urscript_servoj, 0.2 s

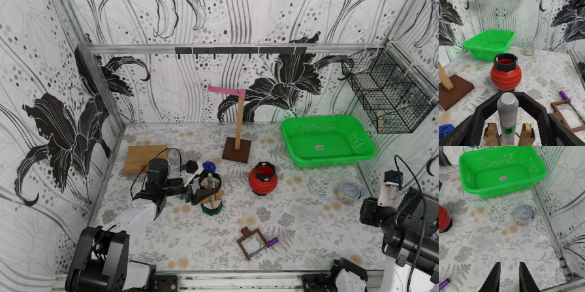R joints -31 35 63 -71 -11 -11, 160 -362 282, 72 -20 -67, -26 -97 1, 23. L joints -11 76 34 16 61 21, 287 105 192, 27 -93 -24, -96 -28 1, 76. Camera -143 68 919, 63 0 -78, -1 -100 0
servoj([-0.5401, 0.6187, 1.1075, -1.2437, -0.1988, -0.1872]) # right
rq_move(192) # right
servoj([-0.1962, 1.3343, 0.6020, 0.2739, 1.0609, 0.3735]) # left
rq_move(44) # left

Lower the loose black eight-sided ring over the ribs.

rq_move(191) # right
servoj([-0.2033, 1.3852, 0.5581, 0.4128, 1.0613, 0.3688]) # left
rq_move(75) # left
